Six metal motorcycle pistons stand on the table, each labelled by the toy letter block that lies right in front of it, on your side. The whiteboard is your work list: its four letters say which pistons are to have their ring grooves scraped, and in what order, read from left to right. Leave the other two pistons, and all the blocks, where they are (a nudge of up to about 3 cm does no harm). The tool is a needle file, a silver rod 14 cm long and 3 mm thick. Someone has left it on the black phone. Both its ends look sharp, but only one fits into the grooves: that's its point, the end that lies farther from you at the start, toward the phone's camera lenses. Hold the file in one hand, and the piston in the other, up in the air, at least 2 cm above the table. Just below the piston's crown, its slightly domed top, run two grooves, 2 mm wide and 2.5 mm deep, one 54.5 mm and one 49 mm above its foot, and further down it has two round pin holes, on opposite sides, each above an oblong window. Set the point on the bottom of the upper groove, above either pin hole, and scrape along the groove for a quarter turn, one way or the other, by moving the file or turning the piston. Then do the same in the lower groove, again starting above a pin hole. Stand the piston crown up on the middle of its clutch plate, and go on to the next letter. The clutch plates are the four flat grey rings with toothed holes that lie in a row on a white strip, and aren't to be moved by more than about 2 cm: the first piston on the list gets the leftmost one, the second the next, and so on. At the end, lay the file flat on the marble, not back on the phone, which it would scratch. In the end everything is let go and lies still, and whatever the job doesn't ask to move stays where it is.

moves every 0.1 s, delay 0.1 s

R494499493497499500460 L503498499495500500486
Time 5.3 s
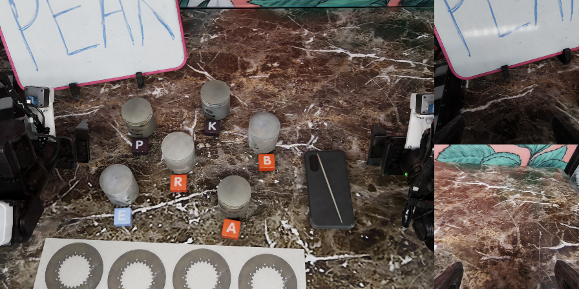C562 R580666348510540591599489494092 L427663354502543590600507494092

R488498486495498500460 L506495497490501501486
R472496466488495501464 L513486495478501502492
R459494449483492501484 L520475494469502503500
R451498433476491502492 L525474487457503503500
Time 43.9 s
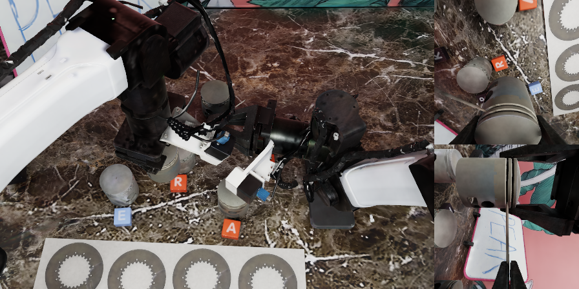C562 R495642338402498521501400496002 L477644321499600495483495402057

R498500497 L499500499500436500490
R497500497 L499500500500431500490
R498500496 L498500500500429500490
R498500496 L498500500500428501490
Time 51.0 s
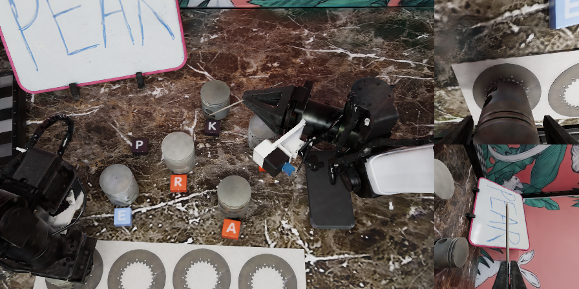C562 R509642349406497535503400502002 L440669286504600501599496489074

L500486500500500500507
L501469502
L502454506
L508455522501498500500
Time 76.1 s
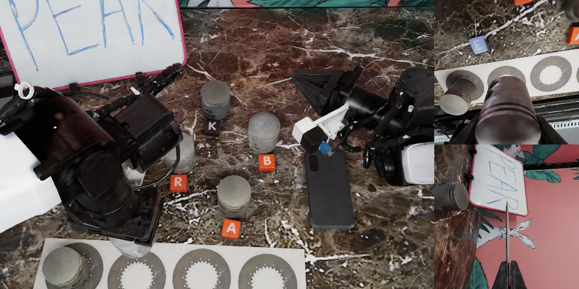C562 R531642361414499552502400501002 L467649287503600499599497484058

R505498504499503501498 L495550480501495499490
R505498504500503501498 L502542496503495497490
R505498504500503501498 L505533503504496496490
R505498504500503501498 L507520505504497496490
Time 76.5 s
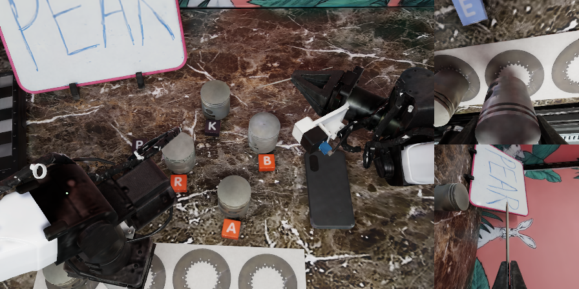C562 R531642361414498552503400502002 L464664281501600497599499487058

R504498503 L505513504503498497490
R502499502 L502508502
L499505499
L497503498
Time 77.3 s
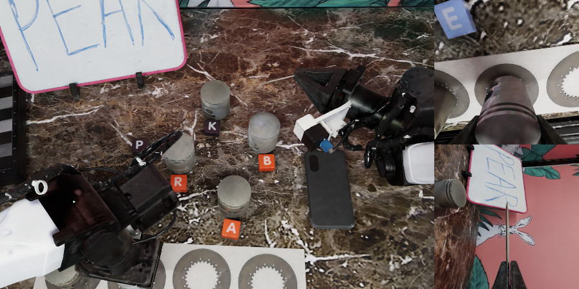C562 R532642362416498554504400501002 L466667283504600500599496488058

L497500498
L498499498
L498499498
L498499499
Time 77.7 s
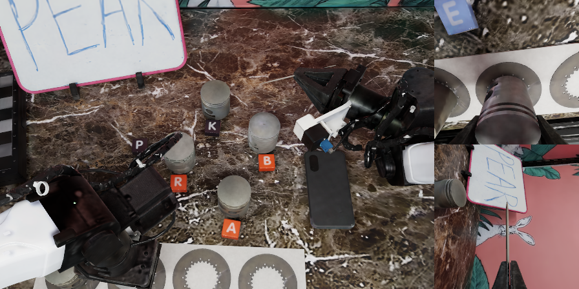C562 R532642362416498554504400501002 L466667282504600500599496489058

hold
hold
hold
hold
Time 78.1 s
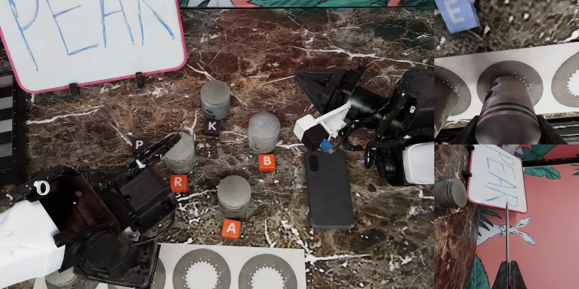C562 R532642361416498554504400501002 L465667282503600499599497489058

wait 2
L500502500
L500505500
L501504500
L502503501
L502502502501500499518
L502502502501500499518
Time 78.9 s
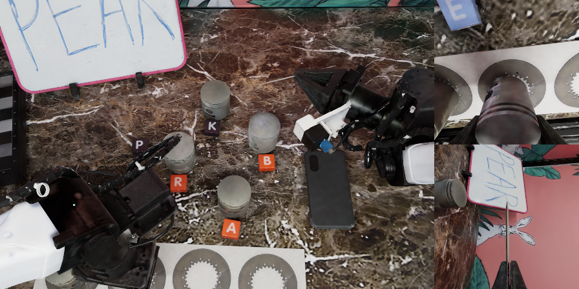C562 R532642361416498554504400501002 L465668282503600499599497489058

L502503502500500499516
L502502502
L502502501
L502502501
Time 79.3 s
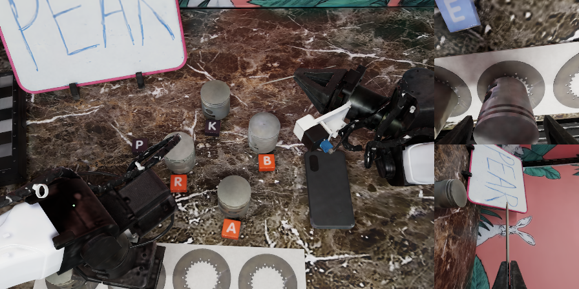C562 R532642361416498554504400501002 L465668282503600500599497489075

L501502500
hold
L500493499499500500506
L500485499499500500506
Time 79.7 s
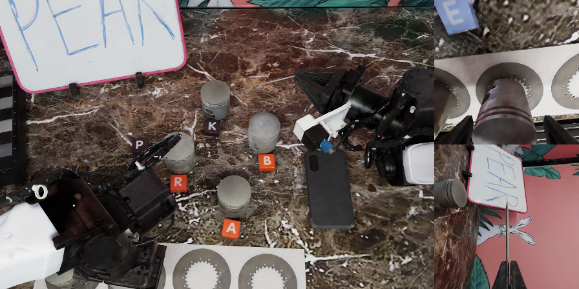C562 R532642361416498554504400501002 L466668282504600500599496489077

L503468502499499500500
L507452506500497500500
L522455521500487499500
L530469531499477501500
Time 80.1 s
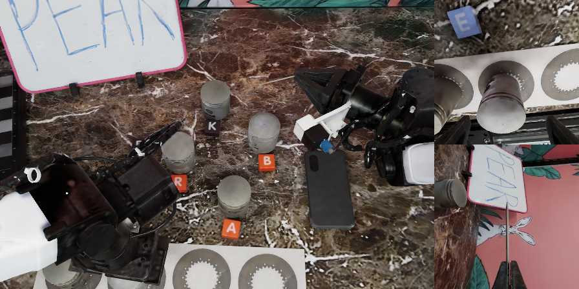C562 R532642361416498554504400501002 L470657286506600503599494491080

L540490543496466503500
L547500551497459502500
L551502558499455500500
L553500559500454499500
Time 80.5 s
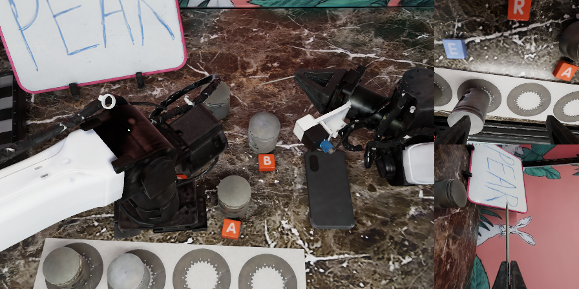C562 R532642361416498554504400501002 L486657302502600501597497524080

L547499553500457499500
L540499546499460500500
L524500529498469501500
L513500518497476502500
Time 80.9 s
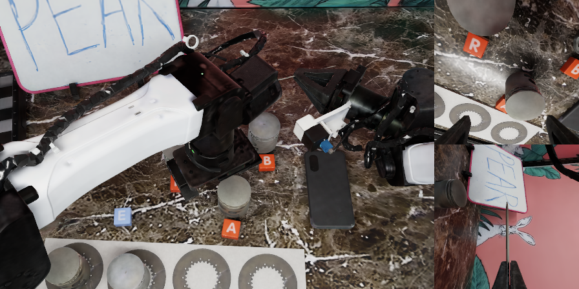C562 R532642361416498554504400501002 L503657320505600505581493558080

L501499505496485503500
L497499501497490503500
L495499499497494502500
L495500499497496502500
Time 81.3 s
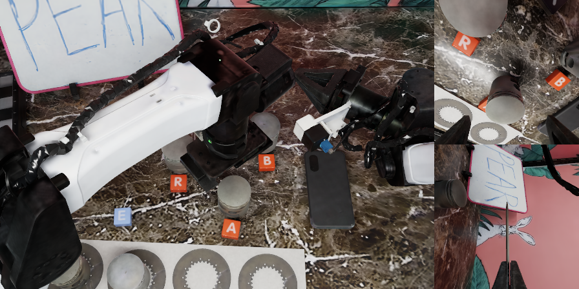C562 R532642361416498554504400501002 L504657321503600504575495566080

L496500500498497502500
L497500500498497501500
L498500501
hold
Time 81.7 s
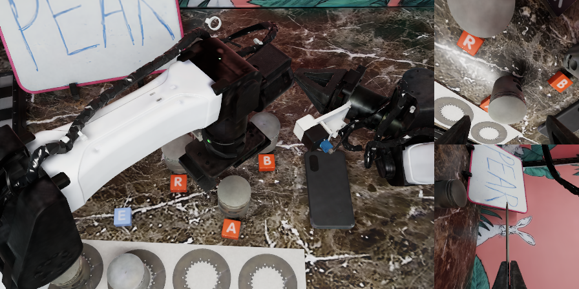C562 R532642361416498554504400501002 L503657321502600503573497568080

hold
hold
hold
hold
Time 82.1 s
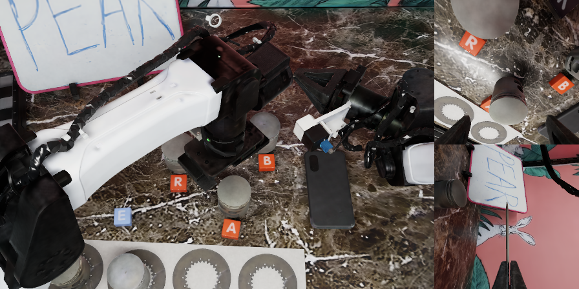C562 R532642361416498554504400501002 L503657321502600502573497569080

hold
L504502496
L508505492500501500500
L513515486500502500500
L516526482
L514533484
L510533491
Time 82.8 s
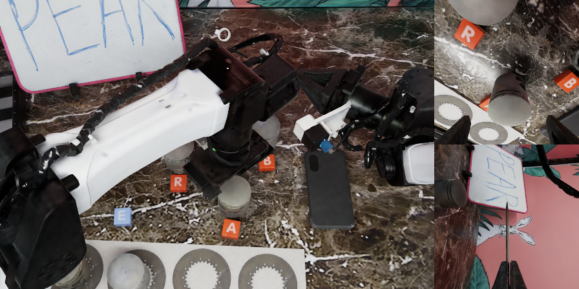C562 R532642361416498554504400501002 L505663317500600501574500568080

L507525499
L505519501
L504512501
L503508500
